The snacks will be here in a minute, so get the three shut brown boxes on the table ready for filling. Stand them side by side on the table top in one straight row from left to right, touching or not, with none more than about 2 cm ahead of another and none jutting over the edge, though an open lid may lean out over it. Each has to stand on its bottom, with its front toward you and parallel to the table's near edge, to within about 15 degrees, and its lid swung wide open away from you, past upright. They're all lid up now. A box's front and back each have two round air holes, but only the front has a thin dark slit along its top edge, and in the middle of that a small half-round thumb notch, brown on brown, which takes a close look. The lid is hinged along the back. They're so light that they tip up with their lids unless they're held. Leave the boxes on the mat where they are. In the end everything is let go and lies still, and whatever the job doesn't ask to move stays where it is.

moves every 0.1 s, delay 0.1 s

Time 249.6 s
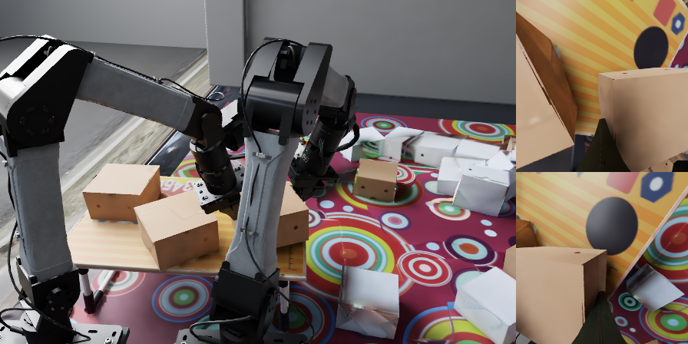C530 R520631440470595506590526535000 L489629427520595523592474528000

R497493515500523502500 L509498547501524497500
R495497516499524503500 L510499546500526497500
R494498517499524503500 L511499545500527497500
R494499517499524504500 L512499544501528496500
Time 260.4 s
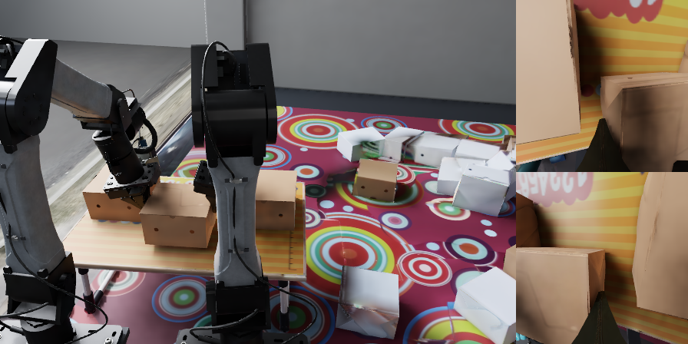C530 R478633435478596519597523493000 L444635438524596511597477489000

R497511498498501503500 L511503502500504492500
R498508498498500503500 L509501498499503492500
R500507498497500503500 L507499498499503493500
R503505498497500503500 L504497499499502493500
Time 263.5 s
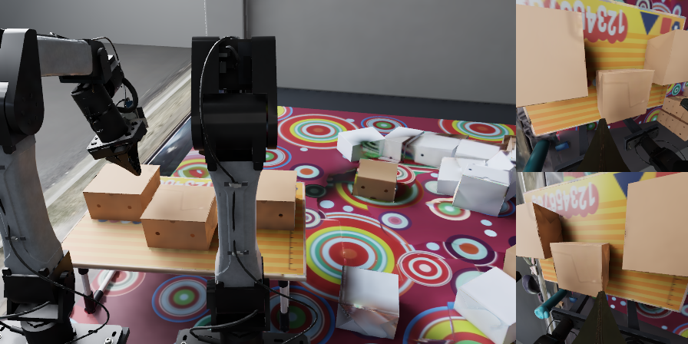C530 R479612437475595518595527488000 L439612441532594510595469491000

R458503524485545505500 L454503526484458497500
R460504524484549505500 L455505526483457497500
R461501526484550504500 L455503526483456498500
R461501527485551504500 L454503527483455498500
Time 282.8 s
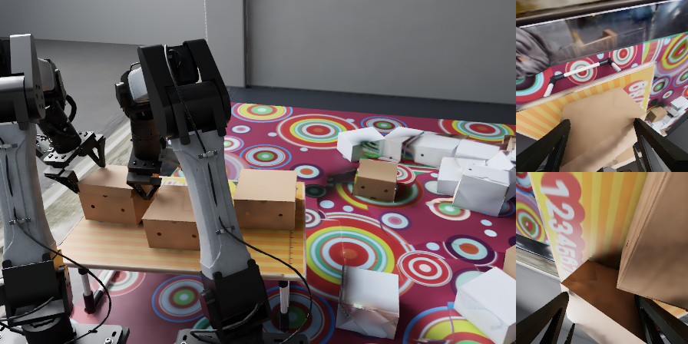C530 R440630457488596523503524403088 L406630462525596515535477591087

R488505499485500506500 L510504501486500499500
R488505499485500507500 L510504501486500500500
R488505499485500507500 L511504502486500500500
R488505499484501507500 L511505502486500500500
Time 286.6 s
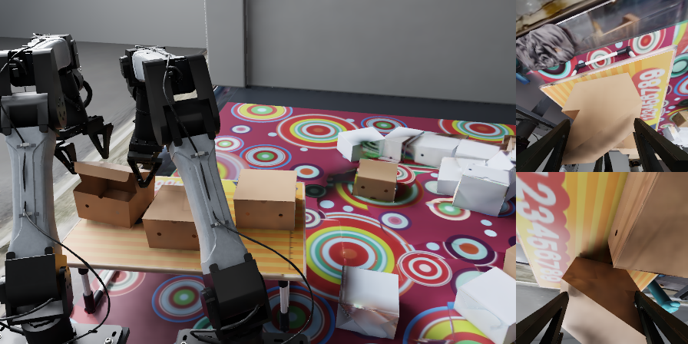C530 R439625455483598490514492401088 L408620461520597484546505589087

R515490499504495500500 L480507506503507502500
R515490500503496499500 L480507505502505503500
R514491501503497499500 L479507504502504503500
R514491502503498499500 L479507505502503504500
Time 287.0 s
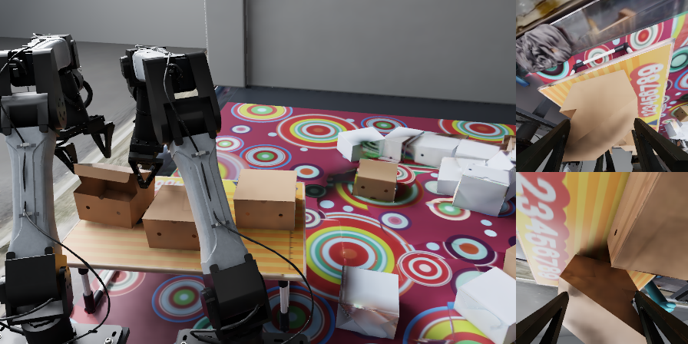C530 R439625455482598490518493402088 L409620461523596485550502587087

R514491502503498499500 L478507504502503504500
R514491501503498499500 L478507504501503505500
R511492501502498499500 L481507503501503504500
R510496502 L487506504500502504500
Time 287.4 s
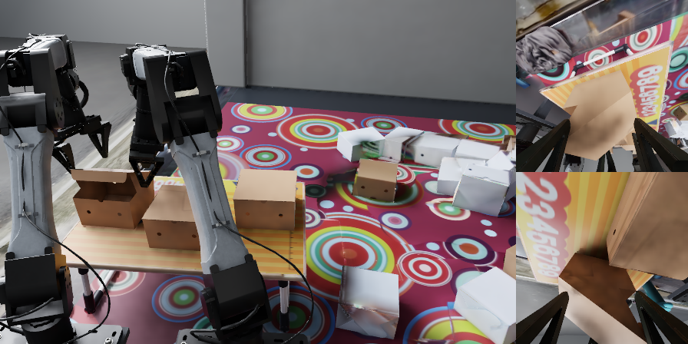C530 R439623454482598491520495402088 L407620461523596485551501586087

R508500503 L492505502500502503500
R505501502 L495503501
R502501501 L497501500
hold
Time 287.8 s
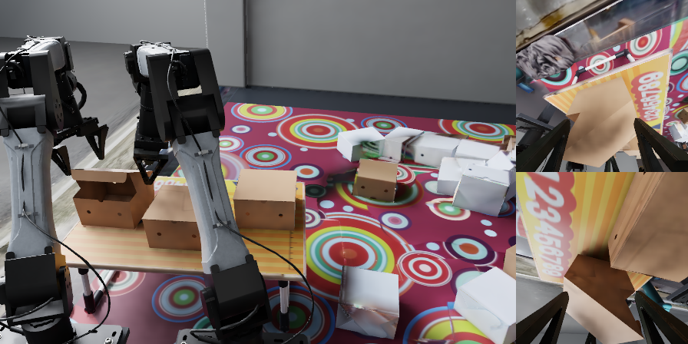C530 R441622455481598492521496402088 L404622462520597485553502585087

hold
hold
hold
R497479492512501501460 L500479491510497494460
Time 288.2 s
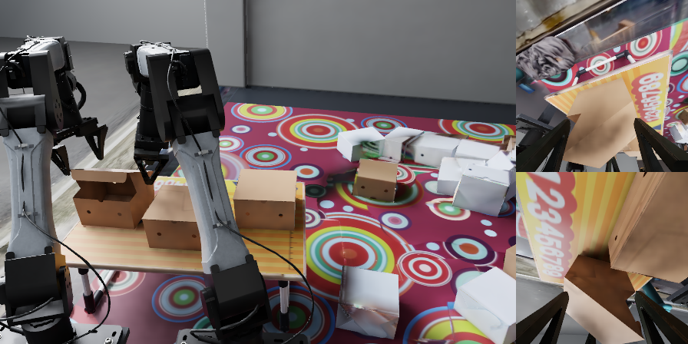C530 R441622455482598492521496402088 L404622462519597485553502585087

R493458484525502503460 L500458483521496488460
R491453472534502502460 L501449469532493486460
R486459463538502499460 L504447465540491487460
R488482458536503495462 L510460458540491486463
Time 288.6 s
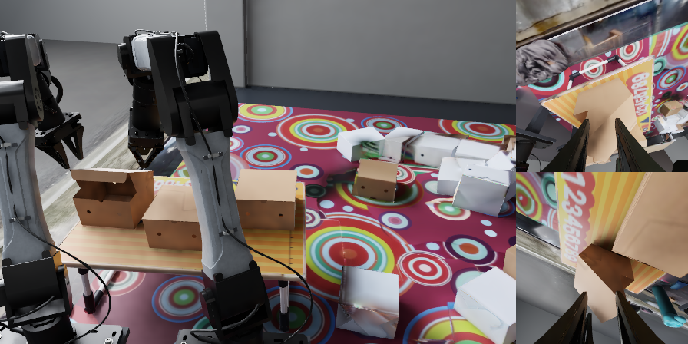C530 R439610451477595523520528406028 L399615458525596511546479586026

R493498460534505492482 L514475456537492485484
R497507463535507491500 L515489456536492484500
R498508466537508491500 L516494457537493484500
R500516467538509491500 L517503457537493484500
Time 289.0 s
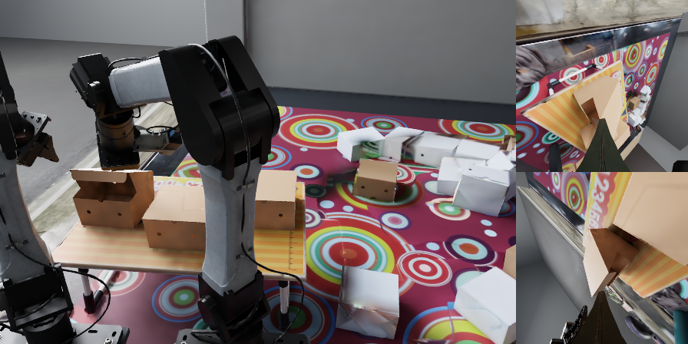C530 R432606438476579556522561424000 L397609446526582551533443575000

R502523469538509491500 L518511459536494483500
R507544480526510491500 L525532470525498484500
R510561491515509490500 L530550482514503486500
R508553507505510495500 L534541497505505487500
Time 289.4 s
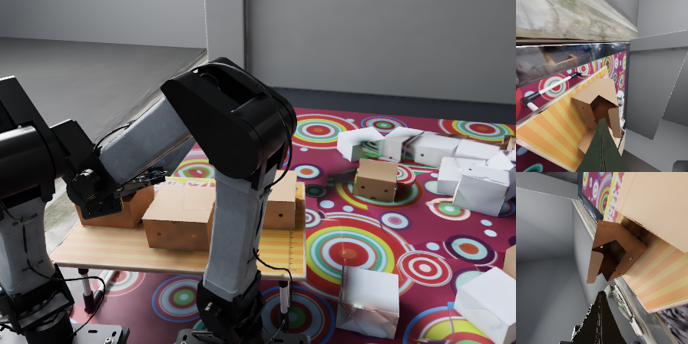C530 R426612427477550583520586454000 L396614434521553582522416549000

R504539512500508499500 L532526504500504489500
R501517510499506503500 L524508505499503492500
R502510506499504502500 L516505501498501493500
R501507503 L510505498498500494500
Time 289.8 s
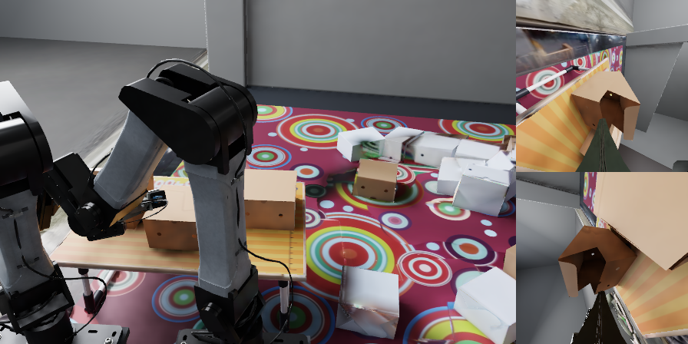C530 R427624430484546587517588456000 L403624435527547584518412544000

R500506502 L510505497499501496500
R500506502 L510504497499501496500
R500507501 L510504497499502497500
R500505501 L507502498
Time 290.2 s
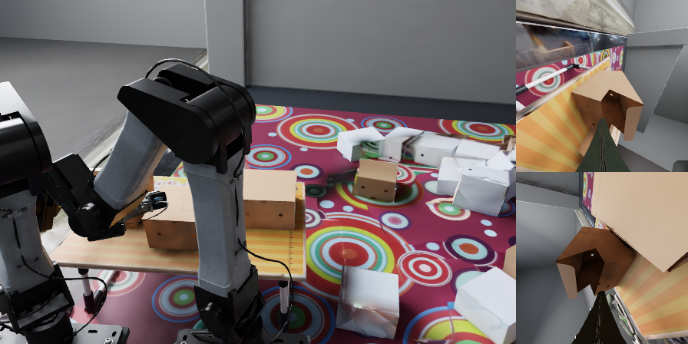C530 R427625430485547587516588456000 L404625435528547584515412545000

R500502501 L505500499
L504499499
L502498500
L501497500
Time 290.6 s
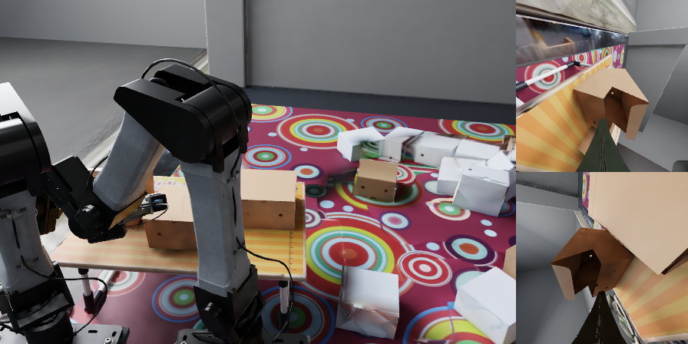C530 R427626430486547587516588455000 L405626434529548583514412546000

L501497500
L501498500
hold
hold
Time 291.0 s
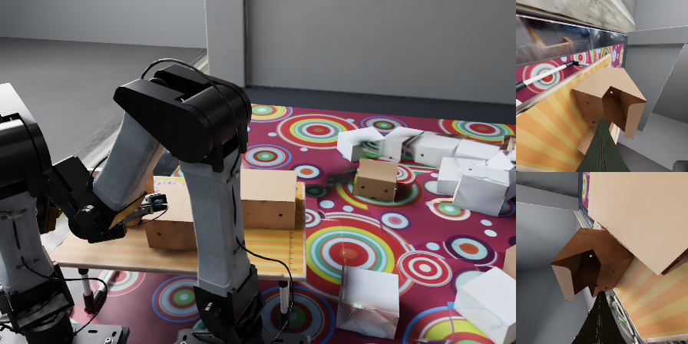C530 R427626430486547587516588455000 L405625434529547583514412545000

hold
R501499507 L503500504
R502498513 L507501508500499500500
R503499517500498499500 L507502513
R500500517499496498500 L504505515497496499500
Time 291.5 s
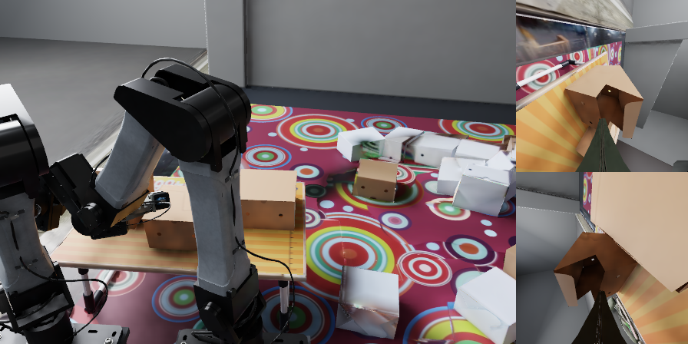C530 R429625434488546588513589456000 L408624436531545584516411542000

R498501517498495498500 L500507517496495498500
R497502516498495498500 L497507518496495498500
R495502510499495498500 L494504514497495499500
R494503505499495498500 L493505513498495500500
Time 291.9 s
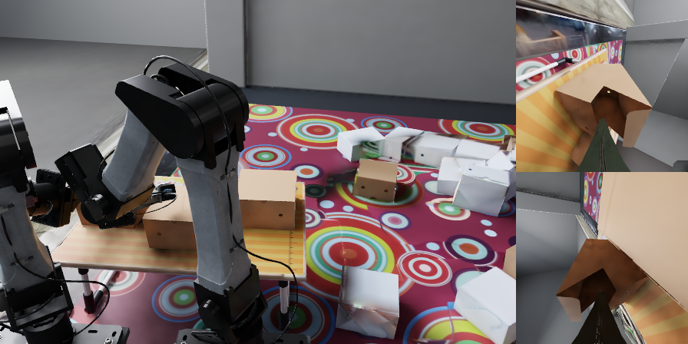C530 R431625440489546588514589456000 L411626440532546583515411544000

R494503502499495498500 L492504513500496502500
R495502502499496499500 L492506510499497501500
R496502501499496499500 L493508507498497501500
R495502500499496499500 L493508507499497501500
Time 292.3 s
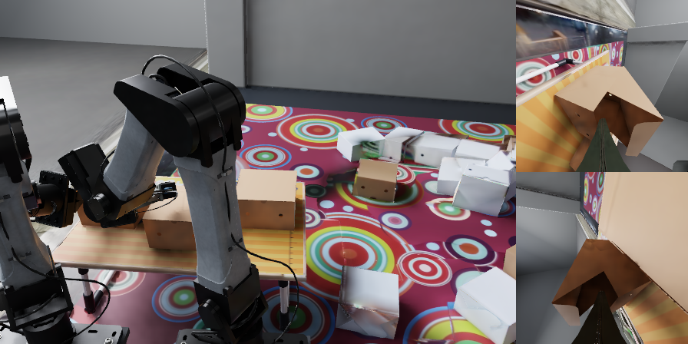C530 R430626441488546588515588456000 L410628442531546583514411544000

R495502499499496499500 L494508507499497501500
R495502499499497499500 L495511505498497500500
R496502499499497500500 L496512503498497500500
R496501499499497500500 L496510501498497500500
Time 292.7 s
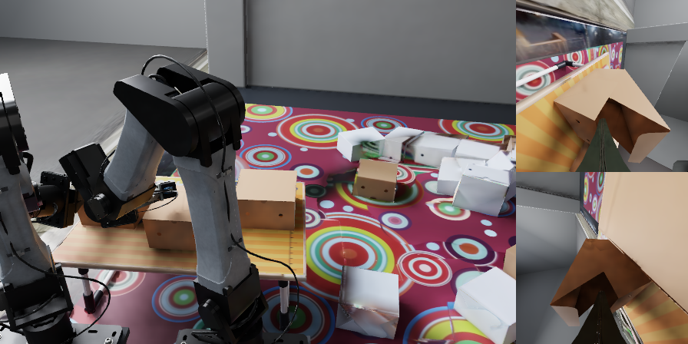C530 R430626442487546588515588456000 L410629444530545584515411543000

R497501500 L497510499497497500500
R498501500 L497510499496497500500
L497510499496498500500
L498509499497498499500
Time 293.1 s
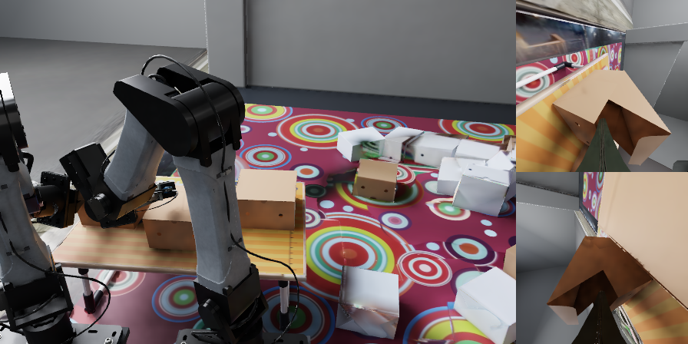C530 R429626442485547587516588455000 L410629444530545584515411542000

L498509499497498500500
L498509499496498499500
L498509498496498500500
L498508498497498500500
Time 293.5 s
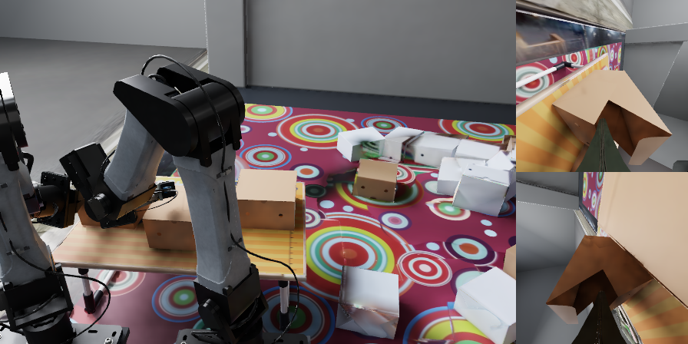C530 R429626441485547587517588455000 L410629445530544584515410542000

L498508498497498500500
L498508498497498500500
L498508498497498500500
L498508498497498500500
L498508498497498500500
L498508498497498500500
L498508498497498500500
L498508498497498500500
R500487504 L498508498497498501500
R500474509 L498508498497499501500
R500464515501498501500 L498508498497499501500
R500455519502495502500 L498508498497499501500
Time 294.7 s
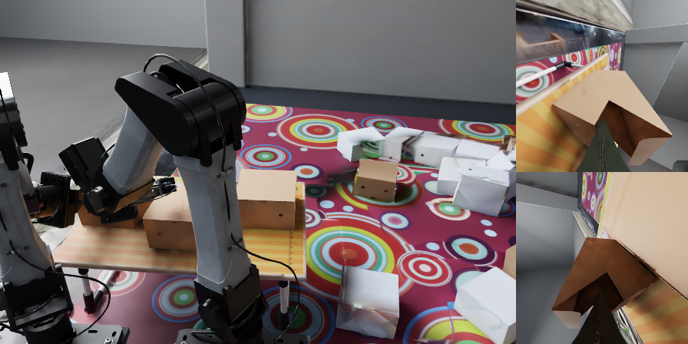C530 R430624444487549586518587454000 L410629445530544584514410542000

R499456523502493502500 L498508498497499501500
R498460526501491501500 L498508498497499501500
R498467524501491500500 L498508498497499501500
R497472527500494500500 L498507498497499501500
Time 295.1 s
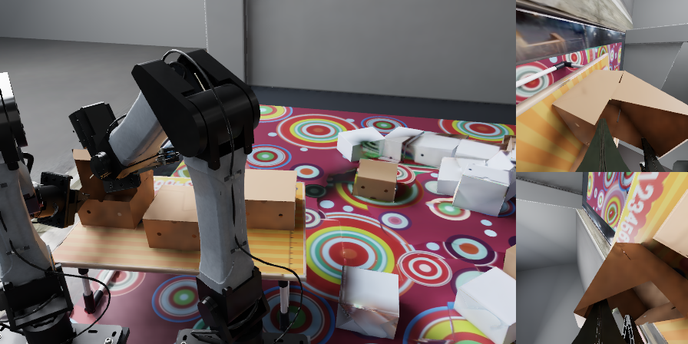C530 R430612453483547586518588455000 L410629445530544584514410542000

R496477530500498500500 L498507498497498501500
R495481534500501500500 L498507498497498501500
R496494536499505499500 L498507498497499501500
R498500538499508499500 L498508498497499501500
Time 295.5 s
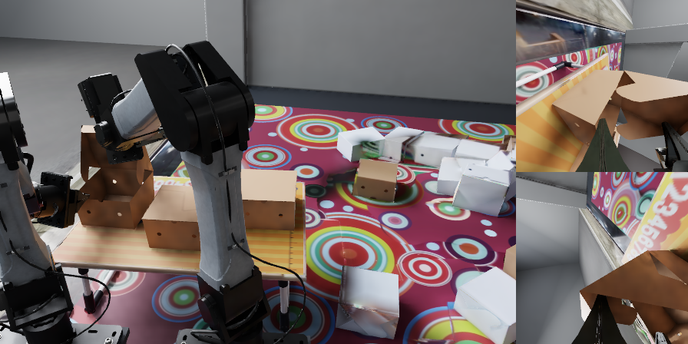C530 R429604465483546587517588456000 L410629445530544584514410542000

R500503534499509499500 L498507498498499501500
R504506533499511500500 L498507498497499501500
R506507533500512500500 L498508498497499501500
R507508528500509500500 L498507498497498501500
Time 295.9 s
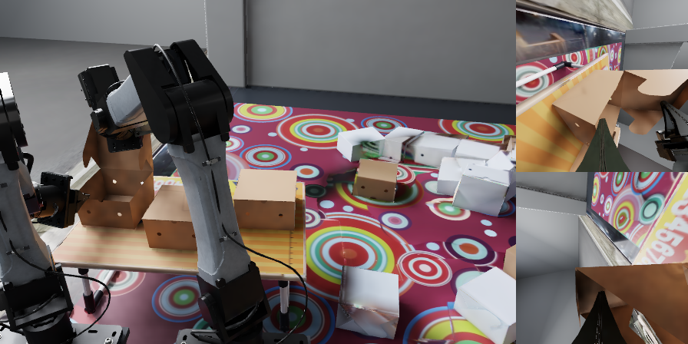C530 R428605477490547588514588454000 L410629445530544584514410542000

R508508520499506500500 L498507498497499501500
R506505510499504500500 L498508498497499501500
R504502504 L498507498498499501500
R500496487 L498507498497499501500
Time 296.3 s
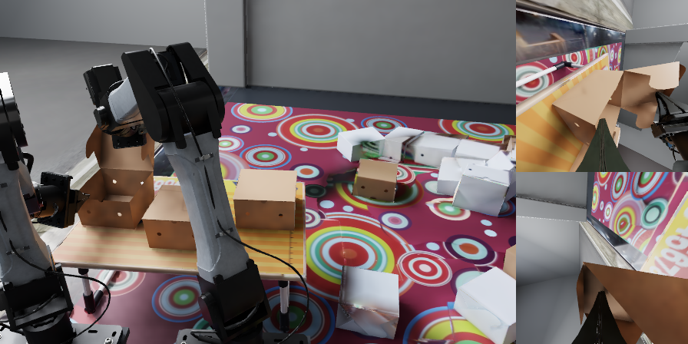C530 R429606484495547588511588454000 L410629445530544584514410542000

R497490472 L498508498497499501500
R499488473 L498507498497498501500
R496482463501499501500 L498507498497499501500
R497482457501497501500 L498508498497499501500
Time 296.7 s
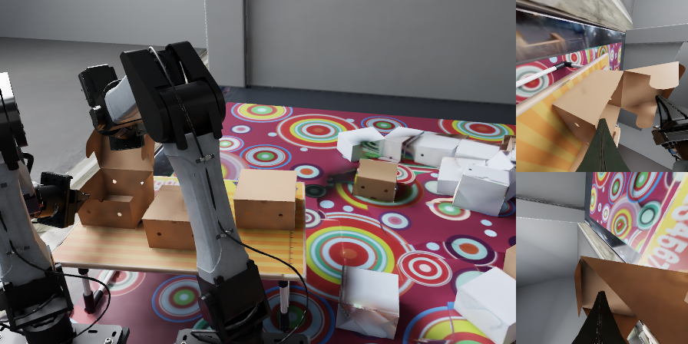C530 R429606480496548588512587453000 L410629445530544584514410542000

R498485454501496501500 L498507499498498501500
R499491452501495501500 L498507498497499501500
R501498451500495500500 L498508498497499501500
R502502449500494500500 L498507498497498501500
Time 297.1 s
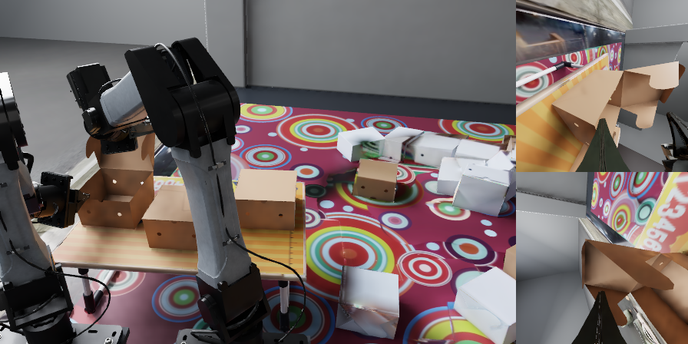C530 R428602467491548587514587454000 L410629445530544584514410542000

R501501463500496501500 L498506498
R503503464 L498499500498498501500
R504508462501499501500 L497492503
R505511458 L497486504
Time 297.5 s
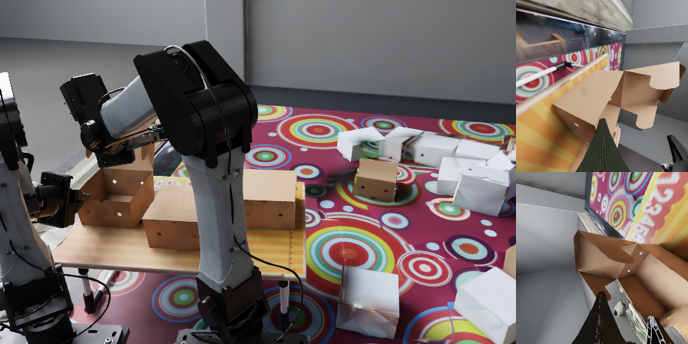C530 R428604455486548587517587454000 L410629445530545584514411543000

R505507466 L497484506
R505504475 L498476507
R504503480 L498471507503501501500
R503504482 L498466508505501502500
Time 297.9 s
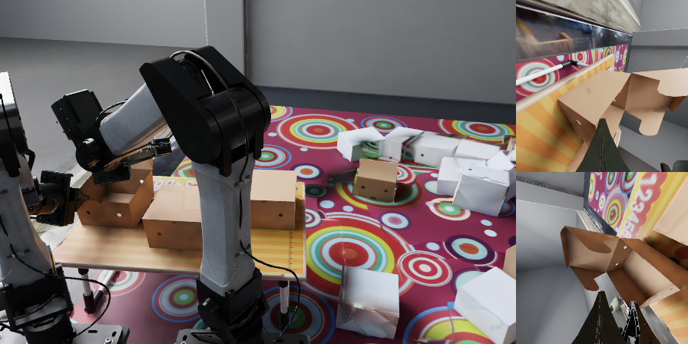C530 R428607446485548586518587455000 L409629444529551581511414550000

R503504484 L497462511508501503500
R503503485 L496461513510501504500
R504502486 L496462513510501503500
R503501487 L496463512509502503500
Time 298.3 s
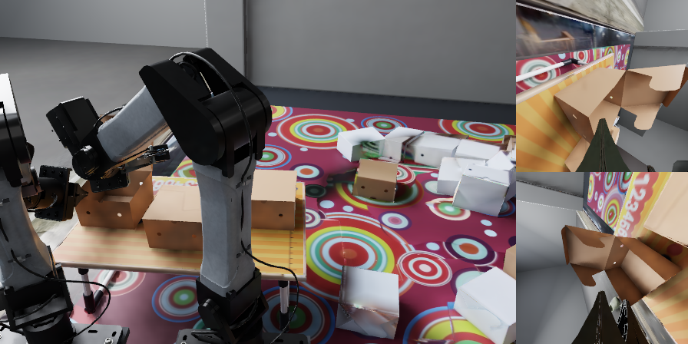C530 R428608444486548587518587455000 L410627443529553580511415552000

R503501487 L497463511509502503500
R503501487 L496462512509502503500
R504501488 L497464511510502503500
R504500490 L497467511510502503500
